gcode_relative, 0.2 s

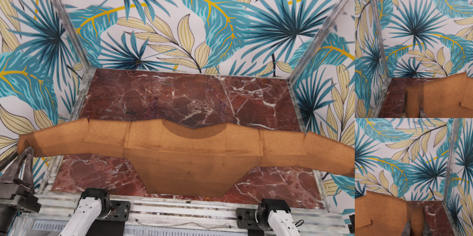R 4 -305 535, 100 0 4, 0 -100 0, 11. L 6 303 535, 100 -1 -3, -1 -100 0, 11. Camera -126 31 884, 54 1 -84, 5 -100 2

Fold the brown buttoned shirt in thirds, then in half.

T1 G91 G1 X-0.4 Y0.0 Z0.3 A0.0 B0.0 C0.0 S0.0
T2 G91 G1 X0.0 Y0.0 Z0.0 A0.0 B0.0 C0.0 S0.0
